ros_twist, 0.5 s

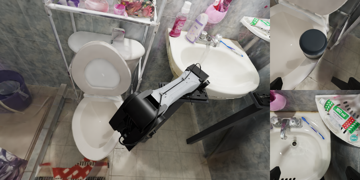R 276 -181 314, 47 -1 -88, -2 -100 0, 95. L -10 422 -274, 62 30 -73, 46 -89 2, 95. Camera -314 519 449, 56 -14 -81, -1 -99 17

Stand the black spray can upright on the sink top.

right_twist: {linear: {x: 0.000, y: 0.000, z: 0.000}, angular: {x: 0.00, y: 0.00, z: 0.00}}
right_gripper: {position: 0.095}
left_twist: {linear: {x: 0.093, y: 0.043, z: -0.115}, angular: {x: 0.01, y: -0.01, z: 0.00}}
left_gripper: {position: 0.072}
